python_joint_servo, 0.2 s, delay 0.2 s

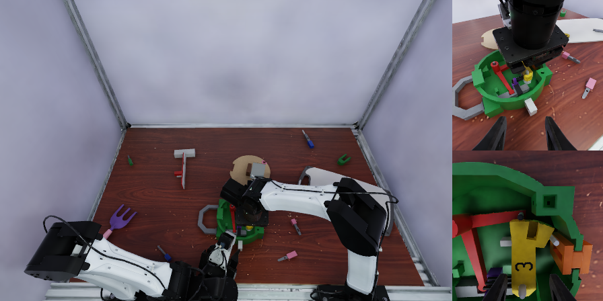R joints 55 109 74 -50 13 58, 234 -20 51, 23 -4 -97, -6 -100 3, 41. L joints -96 67 21 -4 -56 -45, 113 51 107, 78 -45 -44, -50 -87 0, 43. Camera -155 47 862, 66 2 -75, 1 -100 -2
right.servo_j([0.966, 1.903, 1.298, -0.871, 0.224, 1.016])
right.gripper.move(0.041)
left.servo_j([-1.672, 1.177, 0.366, -0.071, -0.973, -0.783])
left.gripper.move(0.043)

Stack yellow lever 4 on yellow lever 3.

right.servo_j([0.823, 1.833, 1.377, -1.000, 0.189, 0.753])
